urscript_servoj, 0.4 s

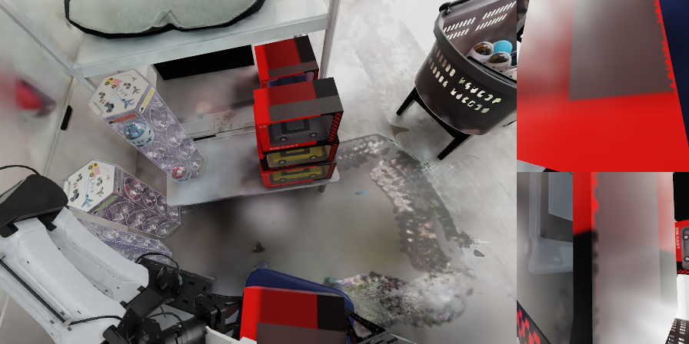R joints 113 55 16 -24 48 -12, 43 -92 360, 56 58 -60, 66 12 74, 50. L joints -125 52 21 -42 -43 -29, 3 114 361, 43 -57 -70, -89 -15 -43, 50. Camera 95 24 916, 36 22 -90, 26 -96 -13
servoj([1.9698, 0.9529, 0.2790, -0.4162, 0.8321, -0.2178]) # right
rq_move(120) # right
servoj([-2.1827, 0.9112, 0.3696, -0.7288, -0.7444, -0.5064]) # left
rq_move(120) # left

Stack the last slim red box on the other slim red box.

servoj([1.9710, 0.8930, 0.3489, -0.3853, 0.7902, -0.2417]) # right
rq_move(119) # right
servoj([-2.1687, 0.8757, 0.4473, -0.7152, -0.7738, -0.4881]) # left
rq_move(121) # left
